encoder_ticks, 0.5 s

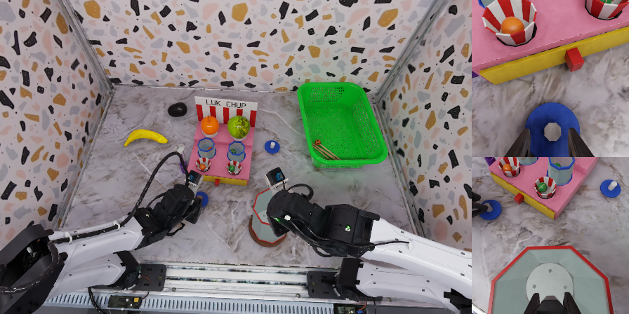R joints 68 59 53 -50 25 30, 162 -89 189, 59 31 -75, 50 -87 3, 20. L joints -44 66 16 4 -14 -13, 233 137 44, 67 -30 -68, -40 -91 0, 31. Camera -102 14 843, 53 0 -85, 4 -100 2
2826,2719,2647,1483,2335,2389,20,1547,2797,2234,2092,1887,1898,31

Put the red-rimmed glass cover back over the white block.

2826,2720,2647,1483,2335,2389,13,1535,2796,2255,2077,1865,1888,32
